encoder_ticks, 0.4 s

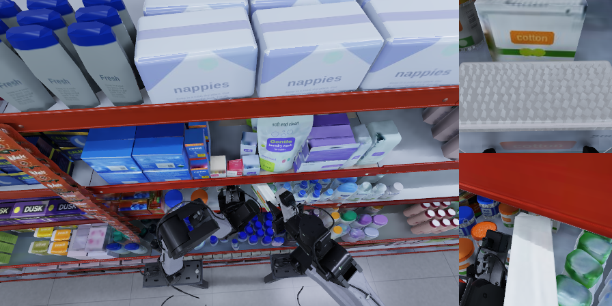R joints 36 9 29 -37 8 2, 171 -123 234, 84 46 -30, 48 -87 0, 22. L joints -60 107 35 25 -56 -44, 296 7 36, 91 9 -41, 10 -99 1, 58. Camera -84 11 980, 51 -1 -86, -6 -100 -2
2459,2147,2379,1624,2133,2076,22,1367,3269,2442,2336,1411,1548,58

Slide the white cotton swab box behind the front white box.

2459,2147,2379,1624,2133,2076,17,1407,3264,2422,2382,1433,1593,58
